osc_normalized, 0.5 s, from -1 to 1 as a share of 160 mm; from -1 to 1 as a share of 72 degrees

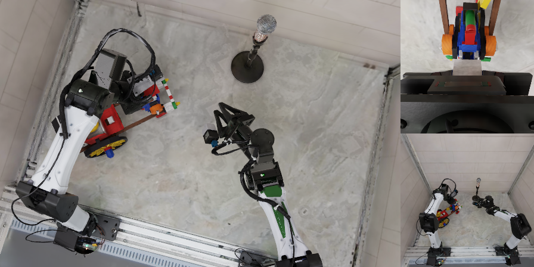R 435 -24 217, 61 74 -29, -63 23 -74, 29. L 430 195 217, 31 -39 -87, 75 66 -3, 44. Camera 236 -15 1139, 13 3 -99, 24 -97 0

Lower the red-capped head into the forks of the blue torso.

[0.000, 0.000, 0.000, 0.000, 0.000, 0.000, 0.36, 0.001, -0.001, -0.012, 0.000, 0.000, 0.000, 0.30]
